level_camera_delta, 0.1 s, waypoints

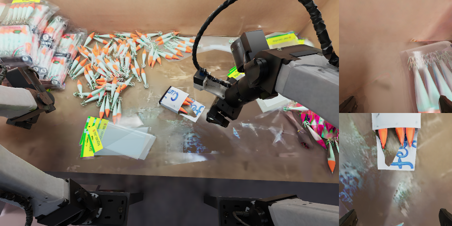R 132 454 225, -26 95 15, 52 1 85, 93. L -535 521 254, -84 54 9, 9 -2 100, 93. Camera 549, -2 91 42, 100 2 0

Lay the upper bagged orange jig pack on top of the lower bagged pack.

R500500501500500500501 L520510440496503496501
